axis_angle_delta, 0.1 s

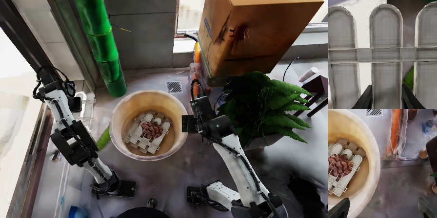R 248 -128 263, 55 6 -83, 11 -99 0, 93. L 309 443 187, 32 7 -95, 19 -98 0, 38. Camera -149 -14 961, 54 4 -84, 9 -100 1

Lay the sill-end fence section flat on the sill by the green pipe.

right position: 0.0 0.0 0.0; rotation: 0.81 -0.58 -0.04 0.1; gripper: 9.4
left position: 1.1 1.4 0.1; rotation: -0.28 -0.93 0.23 2.1; gripper: 2.5
